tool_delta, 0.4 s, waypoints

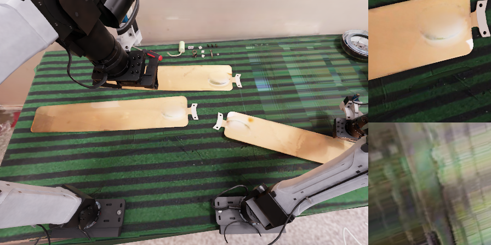R 562 573 250, 21 96 17, 96 -17 -24, 0. L -112 338 280, 18 96 23, 98 -15 -16, 95. Camera 587, 1 89 46, 100 -1 0

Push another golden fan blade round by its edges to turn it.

R448484501505487503500 L498549539494489495500
